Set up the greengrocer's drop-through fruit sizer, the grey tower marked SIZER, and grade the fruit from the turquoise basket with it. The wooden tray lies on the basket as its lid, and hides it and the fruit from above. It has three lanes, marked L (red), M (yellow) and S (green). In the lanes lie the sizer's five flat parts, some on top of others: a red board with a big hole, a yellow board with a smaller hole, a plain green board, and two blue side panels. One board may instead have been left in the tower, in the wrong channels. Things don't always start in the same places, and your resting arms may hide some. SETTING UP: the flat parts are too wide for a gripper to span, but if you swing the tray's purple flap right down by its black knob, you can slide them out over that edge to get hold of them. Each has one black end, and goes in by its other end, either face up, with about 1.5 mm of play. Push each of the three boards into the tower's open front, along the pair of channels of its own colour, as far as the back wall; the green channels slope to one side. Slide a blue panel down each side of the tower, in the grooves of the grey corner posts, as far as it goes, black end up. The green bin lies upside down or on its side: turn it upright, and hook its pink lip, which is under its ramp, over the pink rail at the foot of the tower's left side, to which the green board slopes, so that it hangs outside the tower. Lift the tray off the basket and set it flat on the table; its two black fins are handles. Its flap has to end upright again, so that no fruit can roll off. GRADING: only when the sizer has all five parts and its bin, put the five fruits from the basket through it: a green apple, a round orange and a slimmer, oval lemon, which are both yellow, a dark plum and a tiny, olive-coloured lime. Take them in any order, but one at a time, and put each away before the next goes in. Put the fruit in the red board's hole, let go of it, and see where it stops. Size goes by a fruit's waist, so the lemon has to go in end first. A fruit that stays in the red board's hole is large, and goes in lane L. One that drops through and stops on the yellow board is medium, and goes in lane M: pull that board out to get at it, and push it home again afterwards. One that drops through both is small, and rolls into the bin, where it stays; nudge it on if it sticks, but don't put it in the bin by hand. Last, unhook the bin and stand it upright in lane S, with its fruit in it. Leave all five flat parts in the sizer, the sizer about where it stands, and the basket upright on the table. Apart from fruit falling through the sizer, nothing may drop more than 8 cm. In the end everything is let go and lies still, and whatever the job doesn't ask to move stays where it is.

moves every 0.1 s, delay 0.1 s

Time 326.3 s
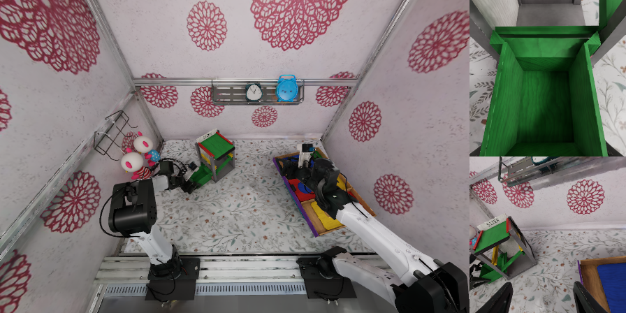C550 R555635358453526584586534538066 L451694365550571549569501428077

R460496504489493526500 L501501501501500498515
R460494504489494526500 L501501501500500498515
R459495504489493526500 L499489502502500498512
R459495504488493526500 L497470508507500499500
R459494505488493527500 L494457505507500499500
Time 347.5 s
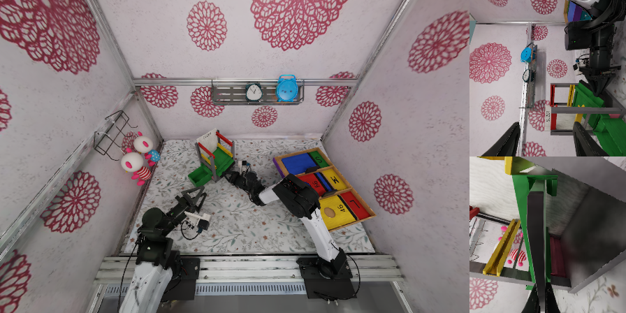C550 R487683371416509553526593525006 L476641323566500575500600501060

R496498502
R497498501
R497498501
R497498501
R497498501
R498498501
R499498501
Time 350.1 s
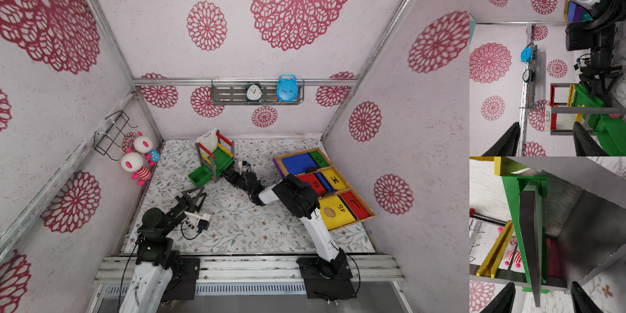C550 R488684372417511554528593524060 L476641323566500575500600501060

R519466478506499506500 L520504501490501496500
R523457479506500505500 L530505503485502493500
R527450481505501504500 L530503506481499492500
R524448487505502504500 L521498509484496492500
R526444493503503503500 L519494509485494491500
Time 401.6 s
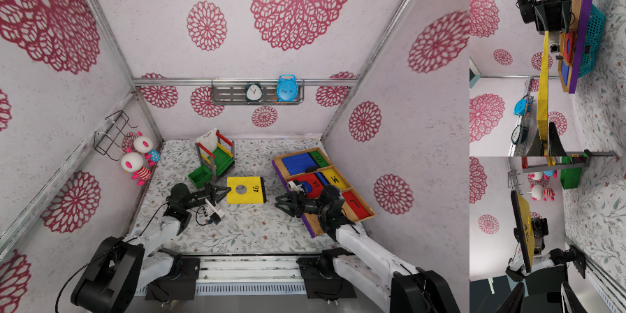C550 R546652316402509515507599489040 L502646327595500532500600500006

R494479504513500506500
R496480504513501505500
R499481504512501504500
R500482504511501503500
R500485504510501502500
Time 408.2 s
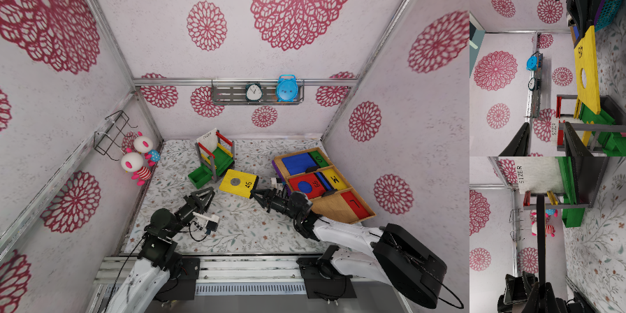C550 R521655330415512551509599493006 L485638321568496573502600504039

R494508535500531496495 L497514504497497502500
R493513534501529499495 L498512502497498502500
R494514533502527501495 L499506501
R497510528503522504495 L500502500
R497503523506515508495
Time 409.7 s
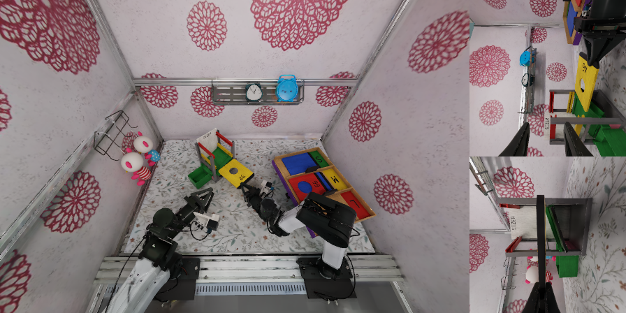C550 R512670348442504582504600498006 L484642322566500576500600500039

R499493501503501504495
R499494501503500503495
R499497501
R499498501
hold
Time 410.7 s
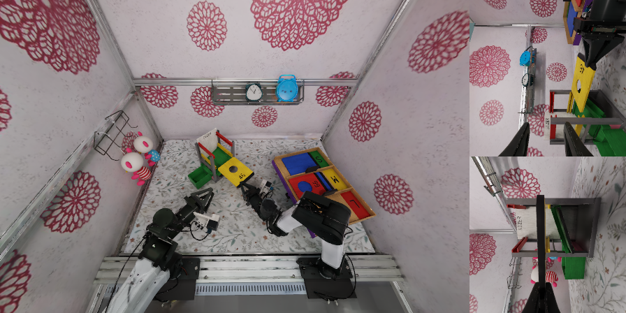C550 R512668348443499582500600501006 L484642322566500575500600500039

hold
R498502502499500499495
R496503504
R494504506498501499495
R494507507497501498495
R497508504497501497495
R500509503497501497495
R501509501497501497496
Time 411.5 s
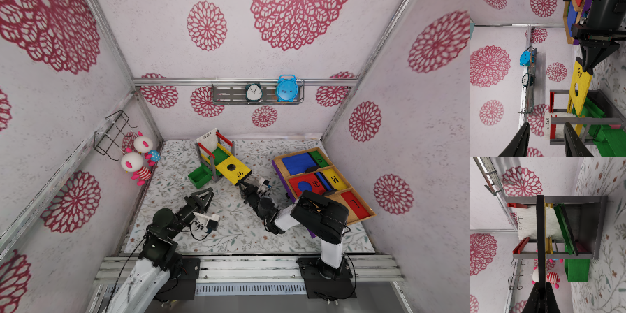C550 R509667350443498582499600502006 L484642322566500575500600500039

R502508501497501498495
R501507501497501498495
R501506501
R501505500
R501502501
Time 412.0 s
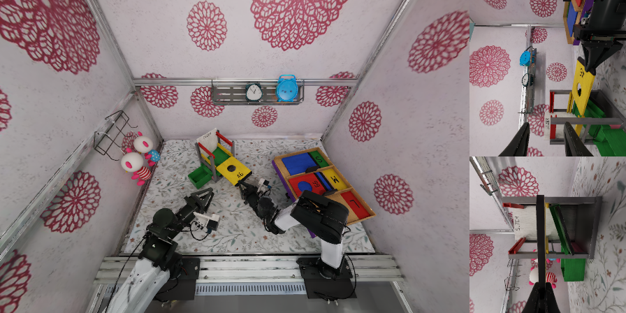C550 R510669350443501582501600500006 L484642322566500575500600500039

R501500501
hold
R500498500
R500497500
R500497500
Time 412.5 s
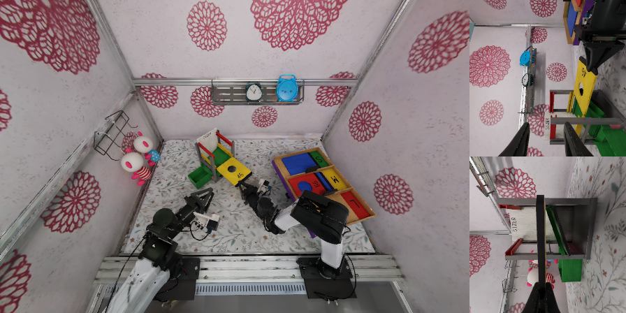C550 R510670350443502582502600499006 L484642322566500575500600500039

R500497500
R500497499
R500497500
R500497500
R500497500
R500497499
R500497500
R500498500
R500498500
R500498499
R500498500
R500498500
R500498500
R500498500
R500498500
R500498500
R500497500501500501496
R501495500502500501496
R501495500
R501497500
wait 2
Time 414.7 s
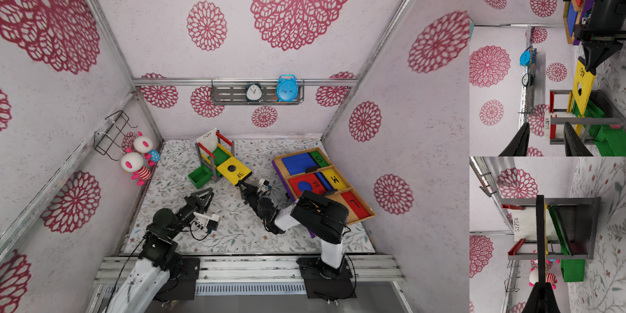C550 R510669350443501582501600500006 L484642322566500575500600500039

hold
hold
hold
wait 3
R501502500
R501504501
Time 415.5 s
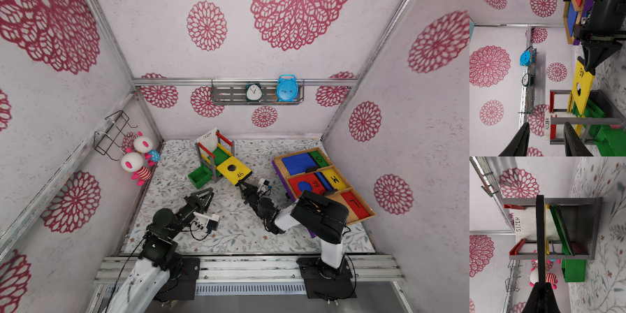C550 R510668350443500582501600501006 L484642322566500575500600500039

R501504501
R501504501
R501505501
R501505501
R501506501
R501506501
R501505501
R501506500
R500506500
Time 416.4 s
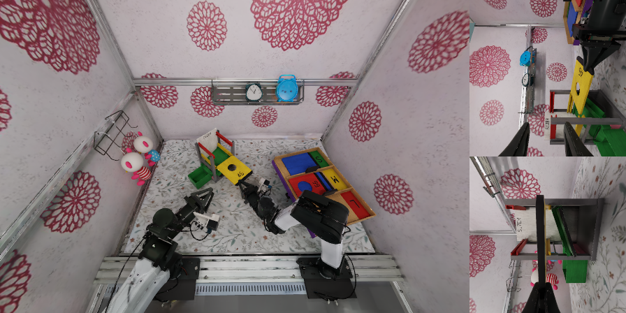C550 R510668350444499583500600501006 L484642322566500575500600500039

R500505500
R500505500
R500505500
R500505500
R500504500
R500503500
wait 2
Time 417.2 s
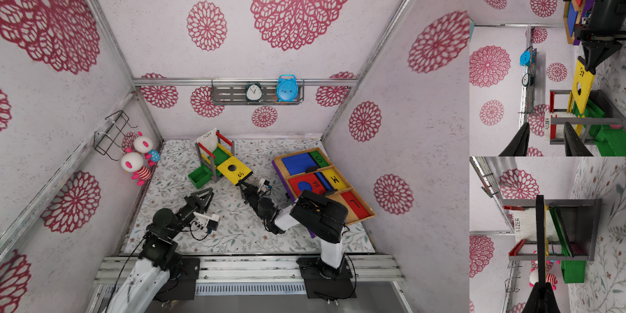C550 R510669350444500583501600501006 L484642322566500575500600500039

hold
R499501501499500499496
R497501502
R496502503
R495500504
R492499506
R491497508
R490497509
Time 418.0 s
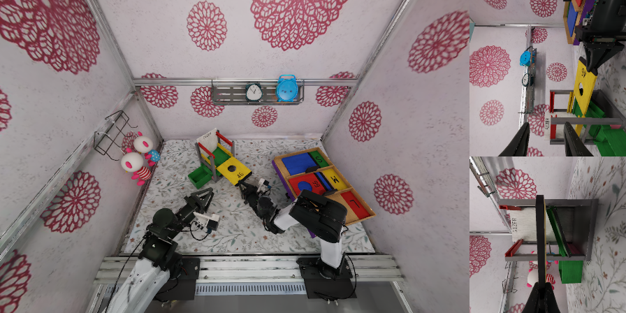C550 R510670351444501583502600500006 L484642322566500575500600500039

R490497509
R488496510
R500500500500500500496
R500500500
hold
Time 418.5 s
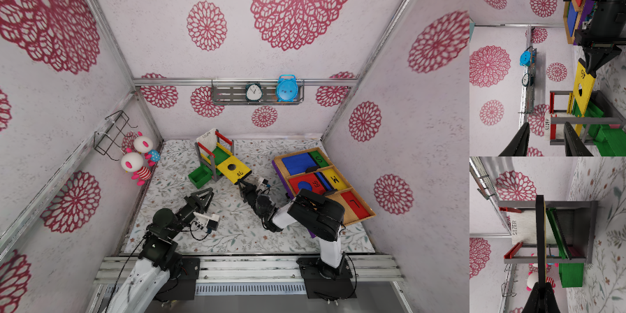C550 R509670353445502584502600500006 L484642322566500575500600500039

R499498500
R499497500
R497496502
R494495503
R492494505
R490493506501499502496
R488492507
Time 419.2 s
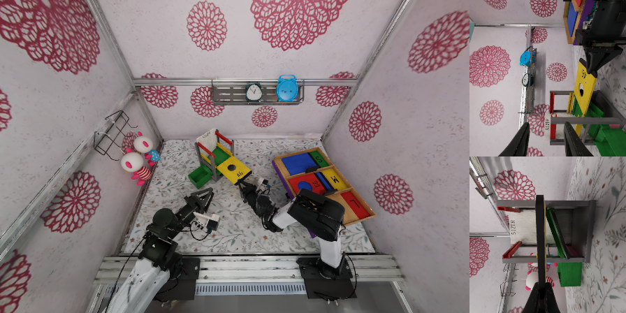C550 R509671353445502583503600499006 L484642322566500575500600500039

R486491508
R485490507501498503496
R485490507501498503496
R484490507501497503496
R483490508501497503496
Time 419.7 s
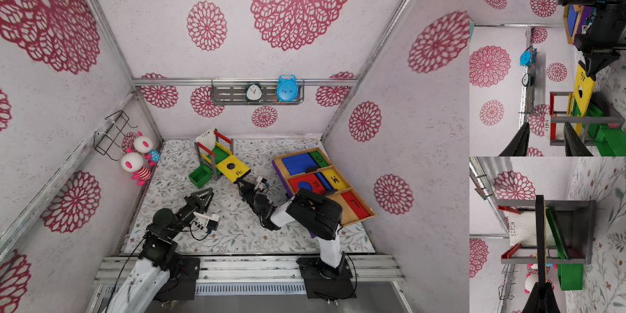C550 R508671355446502584503600500006 L484642322566500575500600500039

R483490508500497503496
R482490507500496504496
R482491507500496504496
R482491506500496504495
R481491506500496504495
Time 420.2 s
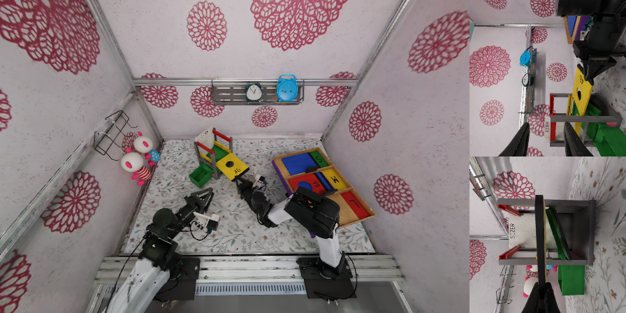C550 R506671358447502585504600500006 L484642322566500575500600500039

R481490506500496504495
R480491506500495504495
R480491506500495505495
R480490506500495505495
R500500500500500500495
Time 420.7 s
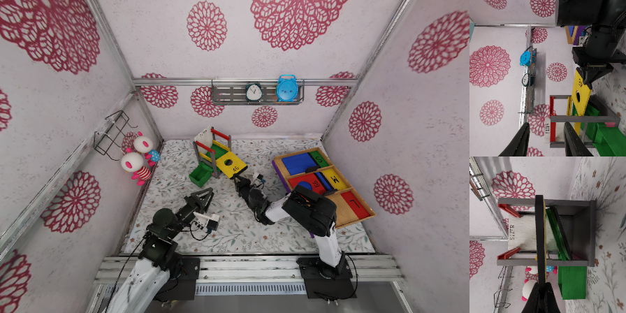C550 R503671361448502585505600501006 L484642322566500575500600500039

R500500500
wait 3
R496498501
R494497502500499501495
R491496503500498502495
R489495504500498502495
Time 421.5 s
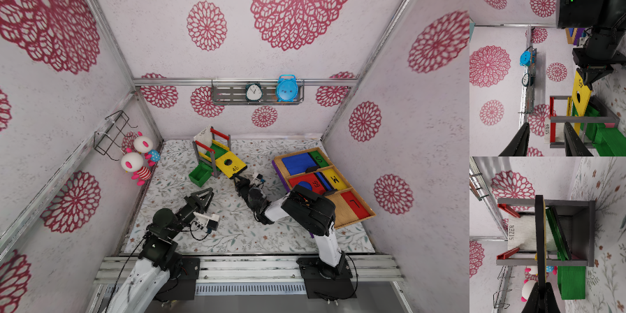C550 R503671361448502585505600501006 L484642322566500575500600500039

R487495505499497502495
R484495505499497503495
R500500500500500500495
R500500500
hold
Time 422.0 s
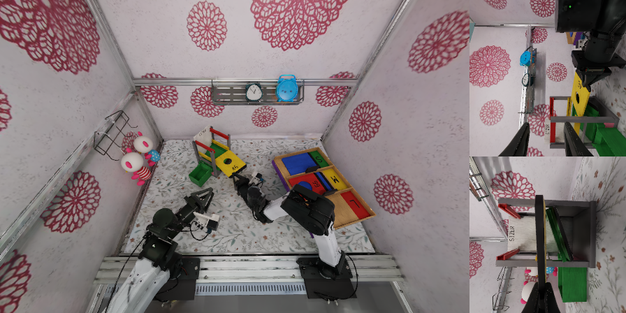C550 R502671363449502586505600501006 L484642322566500575500600500039

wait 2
R497498500
R494498501500498501495
R491497502
R488496503499497502495
R486496504499497503495
R484495504499496503495
R483495503499495503495
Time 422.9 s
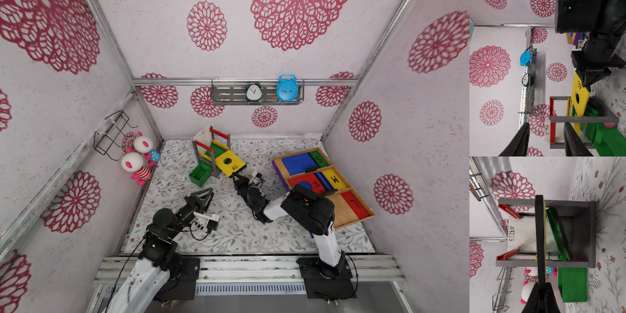C550 R502671363449502586505600501006 L484642322566500575500600500039

R482494503499495504495
R480494503499495504495
R478494504499494504495
R500500500500500500495
R500500500
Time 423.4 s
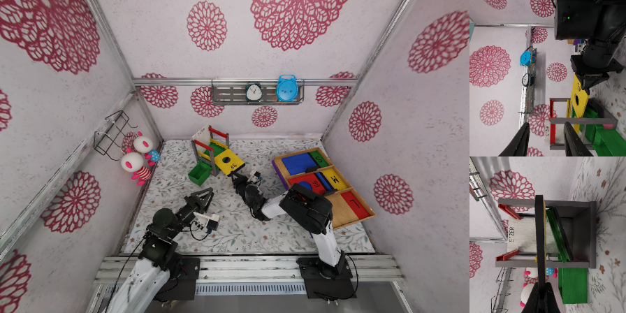C550 R500671365449502586506600501006 L484642322566500575500600500039

hold
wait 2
R504493497501500501495
R508487495502500502495
R513487489
R515484485502500503495
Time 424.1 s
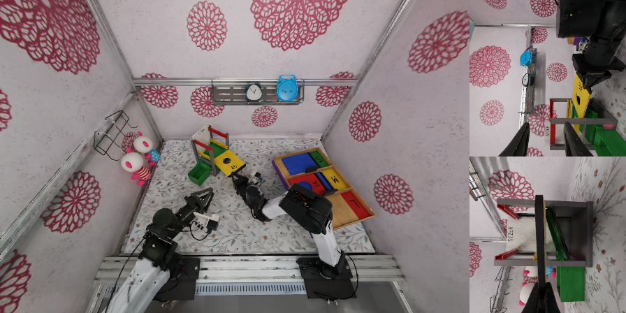C550 R501672364449503586506600500006 L484642322566500575500600500039

R516479483503501504495
R516476483504501505495
R510476488504501505495
R505477493504501506495
R505477502503496505495
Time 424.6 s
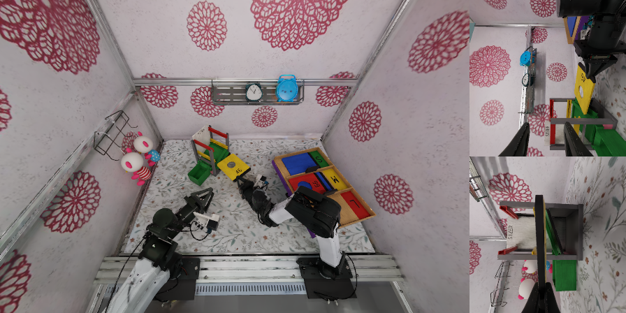C550 R508672359448505585508600499006 L484642322566500575500600500039

R509479507502492504495
R513479512500486504495
R514480514499484503495
R507484507499485502495
R501488501498484501495
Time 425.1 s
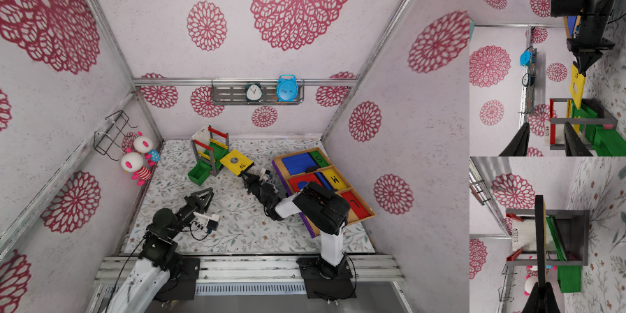C550 R514669365441504580505600499006 L484642322566500575500600500039

R497490498498484501495
R497489499498485501495
R499485501500490502495
R497483502501492503495
R493482503503493505495
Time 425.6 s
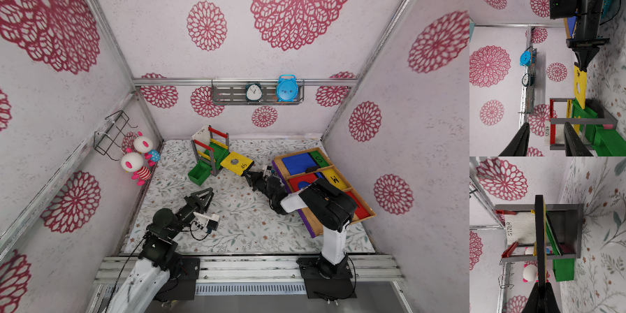C550 R516671366430509570507600494006 L484642322566500575500600500039

R491484504504495505495
R491488505504497505495
R492492505504499504495
R494494504503500504495
R496492503503500503495
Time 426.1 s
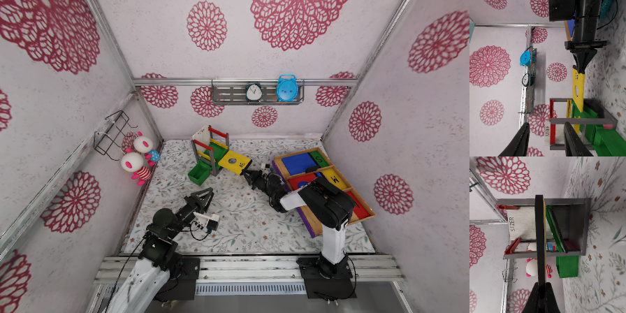C550 R514670367426507567505600496006 L484642322566500575500600500039

R496489503503500504495
R496488503503500503495
R496489503503500503495
R497491502502500503495
R498495500
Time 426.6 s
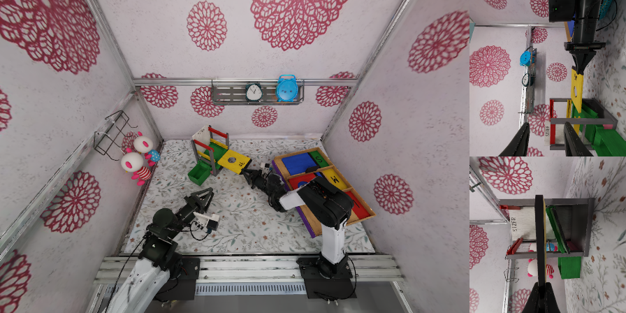C550 R513668367426504567503600497006 L484642322566500575500600500039

hold
hold
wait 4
R498501501
R497501502
R496501503500501499496
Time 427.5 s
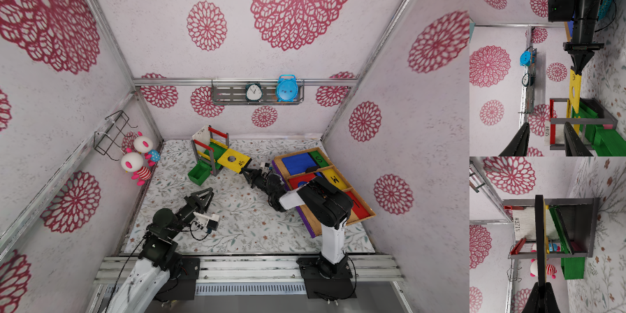C550 R513667368426502567501600498006 L484642322566500575500600500039

R495502503
R494502502
R495504503
R495505503
R496506504
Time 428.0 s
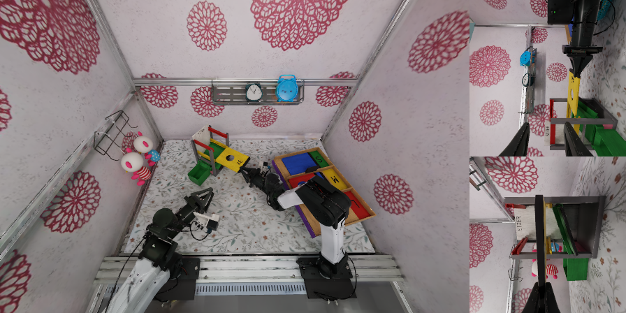C550 R511666368425501566501600499006 L484642322566500575500600500039

R497506504
R500500500500500500495
R500500500
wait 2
R500502500
R500504500
R501506499499501499496
